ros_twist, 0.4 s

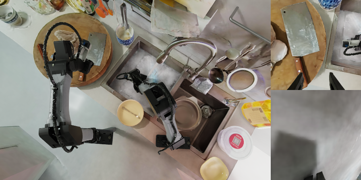R 407 -21 -100, 49 -3 -87, 84 -24 49, 4. L 385 261 210, 46 -17 -87, -35 -94 0, 46. Camera 101 -3 952, 20 1 -98, 7 -100 0

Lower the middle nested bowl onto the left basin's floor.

right_twist: {linear: {x: 0.000, y: 0.001, z: -0.030}, angular: {x: 0.00, y: 0.00, z: -0.01}}
right_gripper: {position: 0.000}
left_twist: {linear: {x: 0.000, y: 0.000, z: 0.000}, angular: {x: 0.00, y: 0.00, z: 0.00}}
left_gripper: {position: 0.046}
